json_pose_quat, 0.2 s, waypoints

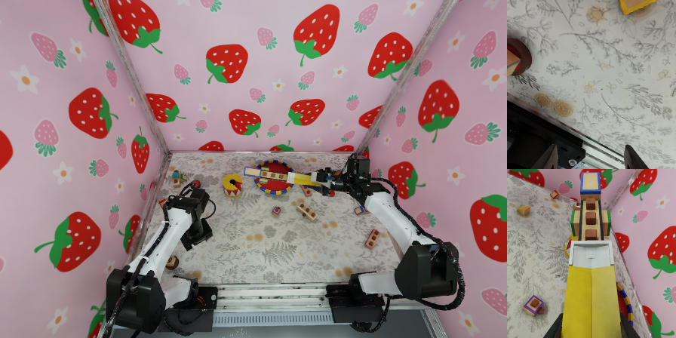R 348 -133 269, 37 87 -34, 85 -16 50, 38. L 163 275 129, -7 3 -100, 57 -82 -7, 52. Camera -114 86 904, 63 -2 -78, -2 -100 2
{"right": {"position": [0.348, -0.133, 0.269], "rotation": [0.172, -0.529, -0.623, -0.550], "gripper": 0.038}, "left": {"position": [0.163, 0.275, 0.129], "rotation": [0.027, -0.953, -0.301, 0.028], "gripper": 0.052}}

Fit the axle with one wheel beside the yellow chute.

{"right": {"position": [0.347, -0.132, 0.269], "rotation": [0.172, -0.528, -0.624, -0.550], "gripper": 0.000}, "left": {"position": [0.153, 0.306, 0.118], "rotation": [0.102, -0.906, -0.409, -0.036], "gripper": 0.053}}
